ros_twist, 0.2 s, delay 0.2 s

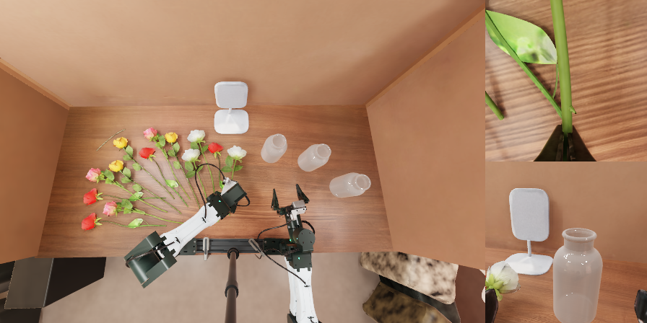R 237 -210 214, 98 21 3, 21 -98 2, 91. L 202 20 67, 17 -9 -98, -28 -96 4, 5. Camera 149 -7 998, 24 -4 -97, 1 -100 4

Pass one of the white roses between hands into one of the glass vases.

right_twist: {linear: {x: -0.008, y: 0.045, z: 0.088}, angular: {x: 0.04, y: 0.14, z: 0.20}}
right_gripper: {position: 0.050}
left_twist: {linear: {x: 0.161, y: -0.041, z: 0.133}, angular: {x: -0.81, y: -0.82, z: -0.21}}
left_gripper: {position: 0.000}
